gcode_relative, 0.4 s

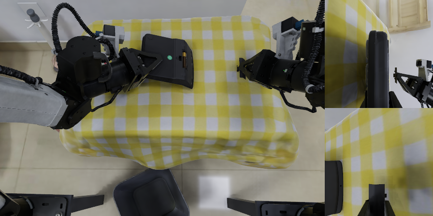R 344 -196 48, 54 43 -73, -5 -84 -54, 18. L 347 26 65, 54 -78 -33, 1 -38 92, 20. Camera 64 -8 544, 33 3 -94, 3 -100 -2

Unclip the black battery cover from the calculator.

T1 G91 G1 X-2.9 Y-1.7 Z-20.2 A-0.2 B1.0 C-0.2 S0.0
T2 G91 G1 X0.0 Y0.0 Z0.0 A0.0 B0.0 C0.0 S0.0
